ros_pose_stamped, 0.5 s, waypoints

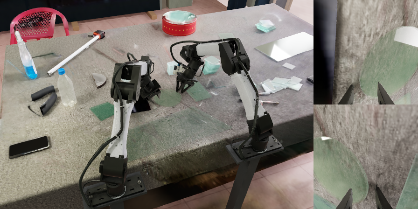R 457 -150 23, 0 43 -91, 11 -90 -42, 31. L 433 -6 21, 8 -41 -91, 10 -90 42, 31. Camera -571 351 891, 72 -26 -65, -34 -94 0
right_pose: {position: {x: 0.4566, y: -0.1501, z: 0.0225}, orientation: {x: -0.974, y: -0.054, z: -0.011, w: 0.218}}
right_gripper: {position: 0.0306}
left_pose: {position: {x: 0.4327, y: -0.0059, z: 0.0211}, orientation: {x: 0.975, y: 0.057, z: 0.029, w: 0.212}}
left_gripper: {position: 0.0311}

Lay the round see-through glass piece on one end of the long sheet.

right_pose: {position: {x: 0.4545, y: -0.1425, z: 0.0161}, orientation: {x: -0.976, y: -0.064, z: -0.011, w: 0.209}}
right_gripper: {position: 0.0300}
left_pose: {position: {x: 0.4350, y: -0.0143, z: 0.0188}, orientation: {x: 0.975, y: 0.050, z: 0.040, w: 0.212}}
left_gripper: {position: 0.0307}
